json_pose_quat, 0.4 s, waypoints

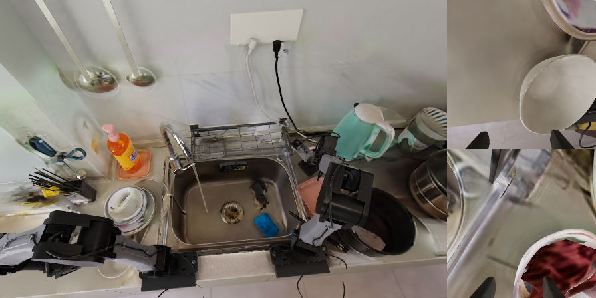R 342 -352 52, 52 -6 -85, 47 -81 34, 45. L 21 479 101, 7 -32 -94, 19 -93 33, 58. Camera -141 26 902, 57 -3 -82, -9 -100 -3
{"right": {"position": [0.342, -0.352, 0.052], "rotation": [0.108, 0.919, 0.285, 0.252], "gripper": 0.045}, "left": {"position": [0.021, 0.479, 0.101], "rotation": [0.165, 0.981, 0.098, 0.021], "gripper": 0.058}}

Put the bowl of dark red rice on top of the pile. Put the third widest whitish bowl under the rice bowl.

{"right": {"position": [0.343, -0.352, 0.052], "rotation": [0.109, 0.918, 0.285, 0.252], "gripper": 0.046}, "left": {"position": [0.023, 0.464, 0.058], "rotation": [0.171, 0.979, 0.107, 0.016]}}
